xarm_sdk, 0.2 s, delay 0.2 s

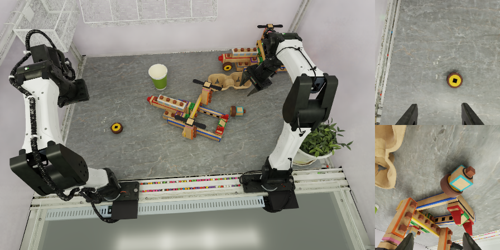R 357 -254 154, -1 39 -92, -87 -46 -19, 52. L 296 380 242, 39 8 -92, 20 -98 0, 45. Camera -163 7 844, 47 -1 -88, -6 -100 -2
right.set_servo_cartesian([356.8, -254.1, 154.1, -168.4, 19.9, -57.9])
right.set_gripper_position(481)
left.set_servo_cartesian([296.2, 380.1, 241.9, 179.8, -23.7, 11.8])
left.set_gripper_position(415)

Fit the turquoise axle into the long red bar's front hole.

right.set_servo_cartesian([343.8, -270.9, 147.2, -174.8, 26.0, -80.7])
right.set_gripper_position(490)
left.set_gripper_position(419)
